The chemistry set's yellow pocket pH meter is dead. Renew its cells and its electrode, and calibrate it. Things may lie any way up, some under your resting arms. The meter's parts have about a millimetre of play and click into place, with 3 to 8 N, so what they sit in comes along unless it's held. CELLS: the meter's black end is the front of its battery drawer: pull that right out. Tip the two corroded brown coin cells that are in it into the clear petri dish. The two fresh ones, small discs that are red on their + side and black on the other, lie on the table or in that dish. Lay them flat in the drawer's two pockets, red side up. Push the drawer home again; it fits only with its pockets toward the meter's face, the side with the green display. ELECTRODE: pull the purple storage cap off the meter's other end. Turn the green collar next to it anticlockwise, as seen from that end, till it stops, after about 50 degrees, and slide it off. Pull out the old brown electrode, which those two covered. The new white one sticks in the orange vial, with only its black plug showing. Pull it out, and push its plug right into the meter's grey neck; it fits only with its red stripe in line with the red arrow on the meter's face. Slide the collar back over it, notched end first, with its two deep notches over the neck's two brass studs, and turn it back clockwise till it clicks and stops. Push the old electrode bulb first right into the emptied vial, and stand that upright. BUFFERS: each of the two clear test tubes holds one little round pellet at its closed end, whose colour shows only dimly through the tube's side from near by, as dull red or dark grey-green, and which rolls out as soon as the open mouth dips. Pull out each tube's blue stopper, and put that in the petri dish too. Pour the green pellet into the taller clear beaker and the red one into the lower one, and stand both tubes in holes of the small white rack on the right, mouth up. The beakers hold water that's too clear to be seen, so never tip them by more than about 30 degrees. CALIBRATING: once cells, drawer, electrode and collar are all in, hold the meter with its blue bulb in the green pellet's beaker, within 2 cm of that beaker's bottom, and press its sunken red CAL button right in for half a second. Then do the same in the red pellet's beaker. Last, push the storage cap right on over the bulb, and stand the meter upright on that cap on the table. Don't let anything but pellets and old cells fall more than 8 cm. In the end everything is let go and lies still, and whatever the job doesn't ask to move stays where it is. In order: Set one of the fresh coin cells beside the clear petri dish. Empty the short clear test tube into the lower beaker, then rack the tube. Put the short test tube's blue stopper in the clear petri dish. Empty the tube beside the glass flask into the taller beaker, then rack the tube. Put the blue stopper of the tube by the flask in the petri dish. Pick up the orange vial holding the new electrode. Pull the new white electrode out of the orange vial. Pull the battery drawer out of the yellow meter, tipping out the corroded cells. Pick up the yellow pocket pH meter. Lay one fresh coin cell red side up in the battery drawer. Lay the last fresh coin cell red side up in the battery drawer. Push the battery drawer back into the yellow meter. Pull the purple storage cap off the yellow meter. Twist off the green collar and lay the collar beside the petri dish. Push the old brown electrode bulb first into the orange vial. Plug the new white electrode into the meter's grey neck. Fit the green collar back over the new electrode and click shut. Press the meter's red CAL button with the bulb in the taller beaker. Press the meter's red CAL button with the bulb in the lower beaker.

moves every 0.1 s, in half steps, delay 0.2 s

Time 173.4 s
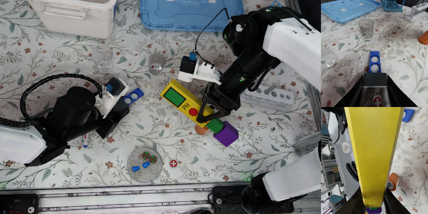C569 R540647299453576456528560574035 L495670313562557554568496426044

L503500499
hold
L503500499498502499525
L503500499498502499525
